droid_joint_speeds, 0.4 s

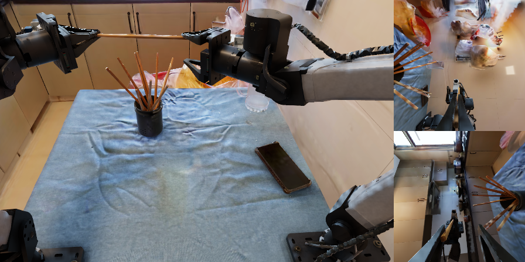R joints 39 78 50 23 -7 90, 335 -10 296, 69 72 -9, -7 -6 -100, 56. L joints 2 68 44 23 54 -90, 348 187 321, 61 -79 -1, 1 0 100, 5. Camera -195 26 544, 73 -9 -68, -8 -100 4

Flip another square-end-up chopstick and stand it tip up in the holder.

[-0.29, -0.45, -0.27, -0.19, -0.29, 0.00, 0.39, -0.06, 0.02, 0.21, -0.53, -0.07, 0.47, 1.00]
